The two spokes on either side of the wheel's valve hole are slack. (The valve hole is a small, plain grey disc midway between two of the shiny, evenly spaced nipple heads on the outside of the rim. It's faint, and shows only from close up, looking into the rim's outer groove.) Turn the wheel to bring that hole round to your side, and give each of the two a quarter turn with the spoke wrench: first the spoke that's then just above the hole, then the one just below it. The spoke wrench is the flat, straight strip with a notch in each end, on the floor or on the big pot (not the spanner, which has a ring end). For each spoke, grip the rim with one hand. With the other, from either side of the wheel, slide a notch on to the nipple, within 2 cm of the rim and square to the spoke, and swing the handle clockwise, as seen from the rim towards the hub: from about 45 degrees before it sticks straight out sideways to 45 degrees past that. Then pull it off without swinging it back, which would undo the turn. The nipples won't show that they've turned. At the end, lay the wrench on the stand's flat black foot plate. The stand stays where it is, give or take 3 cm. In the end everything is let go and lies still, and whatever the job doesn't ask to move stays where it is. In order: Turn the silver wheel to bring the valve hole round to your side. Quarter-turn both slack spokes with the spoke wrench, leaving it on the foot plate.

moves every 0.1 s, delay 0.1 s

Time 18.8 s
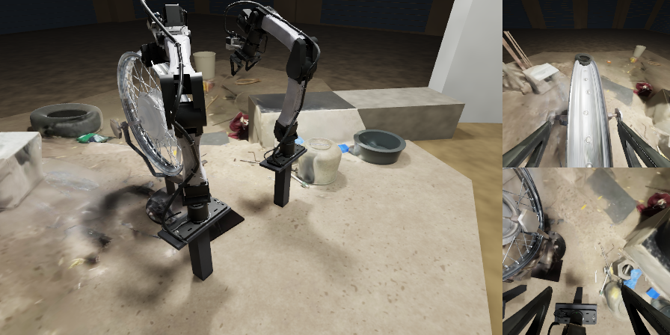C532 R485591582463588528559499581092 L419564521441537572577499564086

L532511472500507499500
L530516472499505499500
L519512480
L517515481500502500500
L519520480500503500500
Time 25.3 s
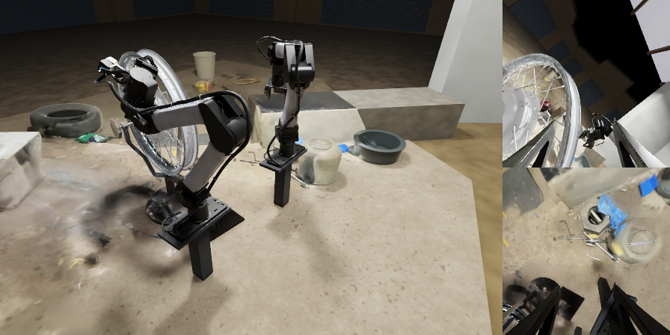C532 R528629594504596528595505469067 L415564498498471596555420476072

R532527502497527499493 L489512525497524484500
R533528500496528498500 L491519531496525480500
R533527499497528498495 L502511530497518485500
R533527499497529498500 L508502527497511490500
R534527498498529498495 L512493523499505498500
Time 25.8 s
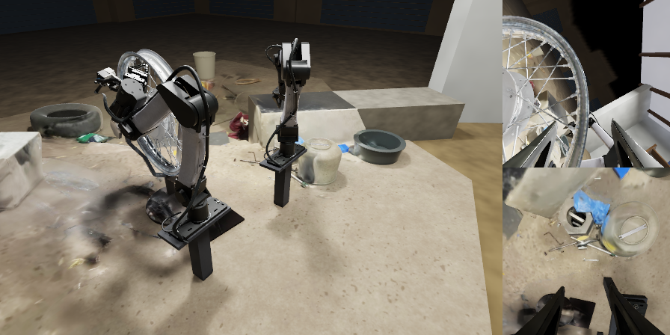C532 R539639595512597522580503440057 L412572509518471594530411467069

R534527497498529498500 L510488521502501503500
R534527495498529498495 L509485521504498506500
R534527494497529498500 L508484521505497507500
R533528493497529498495 L504482513505496508500
R533528493498528498500 L500482505505496508500
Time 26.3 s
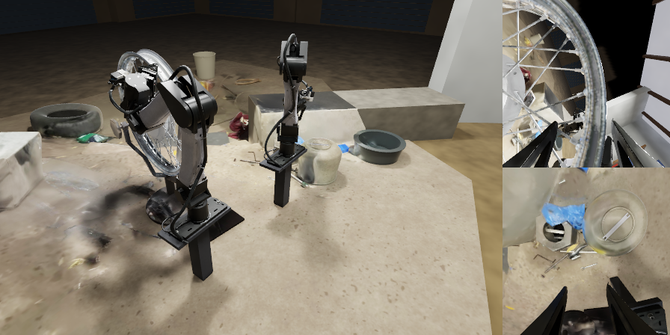C532 R553651595519597512549501413049 L418574519521474594524408469069

R533528492498528497495 L498483501505497507500
R533528491498529497500 L499483500505498506500
R530527490498527497495 L500483500504499505500
R527524490498524497500 L500484499504499505500
R523519490499521497500 L501487499503500504500
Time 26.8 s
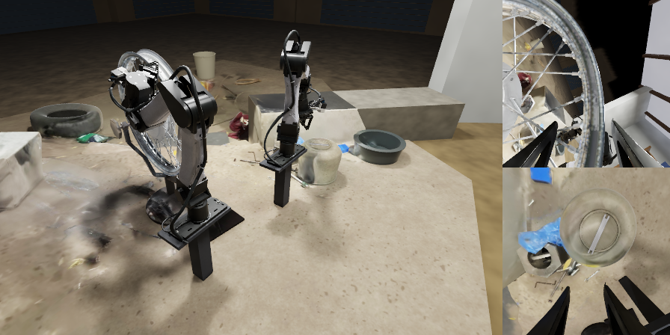C532 R565662593523597503517499401042 L417572519519472594528410468069

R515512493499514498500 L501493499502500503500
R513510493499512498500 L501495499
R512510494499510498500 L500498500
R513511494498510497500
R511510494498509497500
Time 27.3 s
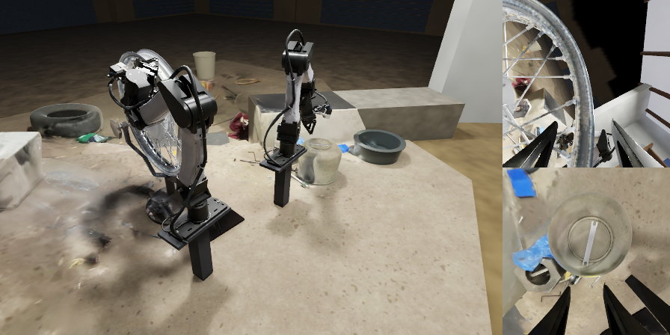C532 R569666592523597500503500400042 L417570519520471594530411466069

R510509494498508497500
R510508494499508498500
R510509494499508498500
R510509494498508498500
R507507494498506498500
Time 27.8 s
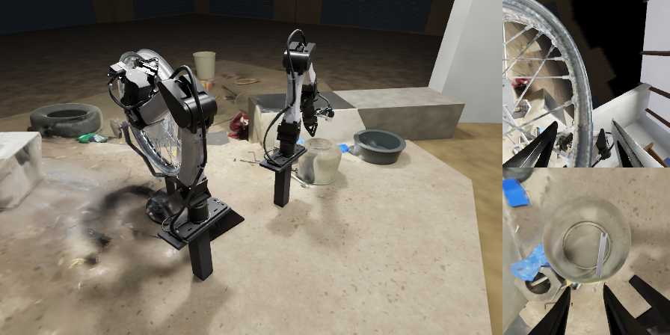C532 R572669591524597498494499400042 L417570519520471594530411466069

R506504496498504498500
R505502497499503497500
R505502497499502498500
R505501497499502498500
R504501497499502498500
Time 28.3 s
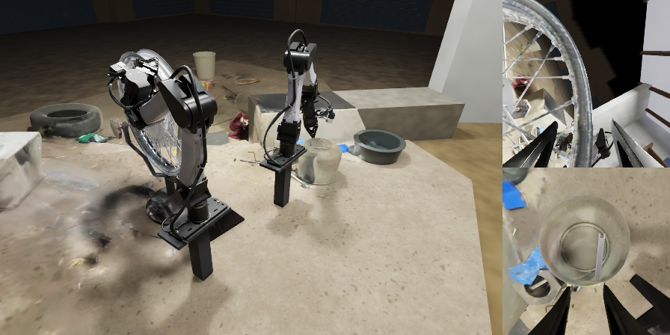C532 R573670591524597497491499400042 L417570519520471594530411466069

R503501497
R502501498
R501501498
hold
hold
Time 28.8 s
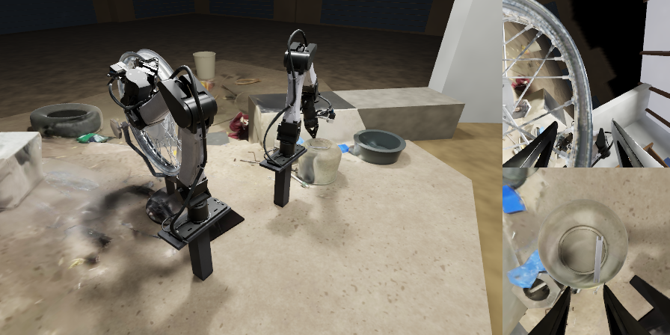C532 R573670590526597496490498401042 L417570519520471594530411466069

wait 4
R496509496500501500495 L501500501500500500495
R491517492500502500495 L502501502500500499495
R487523486499503501491 L502501502500500500490
R486524485498504501493 L502501502500500500490
R489518492 L500501501500499500490
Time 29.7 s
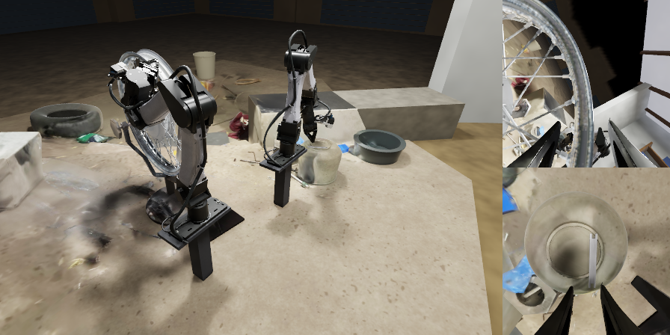C532 R571677586525597495486498401031 L418570519520471593530411466056

R492513498 L500501501500499499490
R496508502 L500501501500500499490
R497506502 L500501501500499499490
R497505501 L500501501500499499490
R497504501 L499501501500499499490
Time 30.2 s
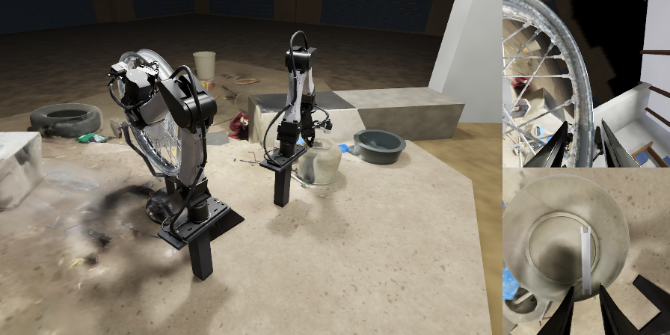C532 R570681585525597494484498401031 L418570520521471593530411465037

R497502501 L494497506497499497490
R497501502 L489494511494500494490
R498500502 L485487515493500494490
R498500502 L482488517492500492490
R498499503 L480489520491500491490
